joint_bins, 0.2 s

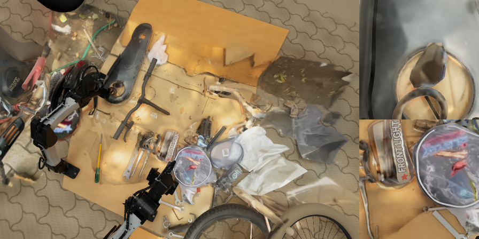R joints -14 78 97 -83 -5 -10, 277 -332 294, 45 -2 -89, -4 -100 0, 94. L joints -1 125 101 -26 1 1, 573 266 95, 63 -2 -78, -3 -100 0, 81. Camera 374 -357 1244, 18 9 -98, 45 -90 0

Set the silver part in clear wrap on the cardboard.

128 128 128 128 128 128 255 127 108 115 140 127 128 221
